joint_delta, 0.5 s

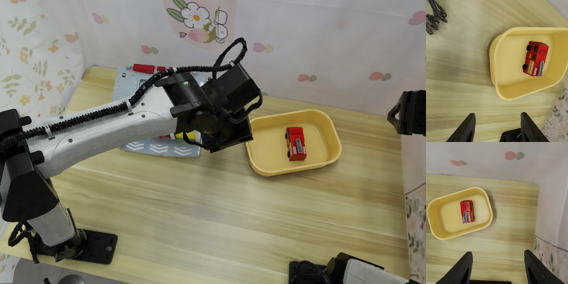R joints -12 77 98 -84 -7 -12, 277 -347 299, 47 3 -88, 4 -100 -2, 59. L joints -52 106 93 -52 3 -71, 265 -50 153, 22 -37 -90, 26 -87 42, 49. Camera -26 -35 741, 42 6 -90, 14 -99 0

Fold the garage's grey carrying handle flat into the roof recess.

R500500500500500500501 L507425406596503511501
